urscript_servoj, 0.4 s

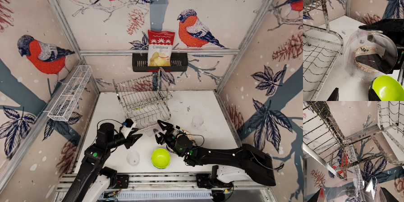R joints 65 78 32 46 26 112, 238 30 250, 77 63 0, -25 30 -92, 70. L joints -19 36 40 -30 36 10, 194 135 263, 50 -79 -37, -82 -57 11, 37. Camera -111 62 898, 64 0 -77, -1 -100 -1
servoj([1.1426, 1.3554, 0.5536, 0.8095, 0.4510, 1.9481]) # right
rq_move(57) # right
servoj([-0.3328, 0.6328, 0.6938, -0.5158, 0.6323, 0.1725]) # left
rq_move(150) # left

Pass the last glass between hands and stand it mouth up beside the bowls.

servoj([1.1809, 1.3175, 0.4899, 0.7528, 0.4788, 1.9776]) # right
rq_move(173) # right
servoj([-0.3318, 0.6328, 0.6938, -0.5013, 0.6372, 0.1725]) # left
rq_move(149) # left
